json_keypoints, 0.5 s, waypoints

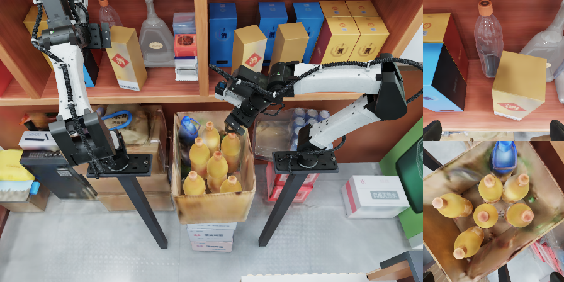R 87 -75 125, 24 37 -90, 85 -53 1, 94. L 279 355 304, 84 1 -55, 0 -100 -1, 94. Camera -482 6 868, 55 0 -84, -2 -100 -1
{"right": {"points": [58.1, -119.6, 232.3, 38.5, -45.3, 123.9, 135.5, -105.2, 125.3]}, "left": {"points": [178.8, 354.3, 369.9, 279.2, 298.0, 303.6, 279.3, 412.0, 305.0]}}

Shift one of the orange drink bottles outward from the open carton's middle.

{"right": {"points": [54.3, -107.2, 222.2, 30.0, -35.3, 113.1, 129.1, -91.6, 113.5]}, "left": {"points": [178.7, 354.3, 369.9, 279.2, 298.0, 303.7, 279.4, 412.0, 305.1]}}
